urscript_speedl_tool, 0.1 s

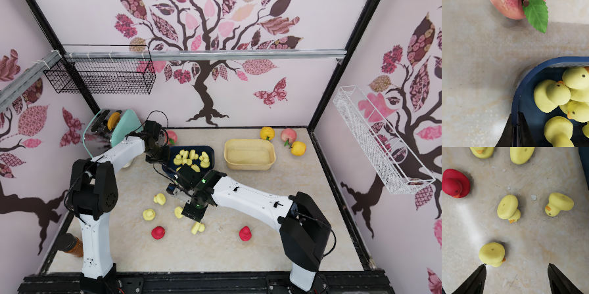R -98 687 300, -28 95 16, 33 -6 94, 70. L -268 745 561, 10 93 34, 99 -12 4, 6. Camera 796, 0 76 65, 100 0 0

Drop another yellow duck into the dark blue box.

speedl(in_tool([-0.017, -0.035, 0.007, 0.04, -0.09, -0.03]), a=5) # right
rq_move(63) # right
speedl(in_tool([0.000, 0.000, 0.000, 0.00, 0.00, 0.00]), a=5) # left
rq_move(255) # left
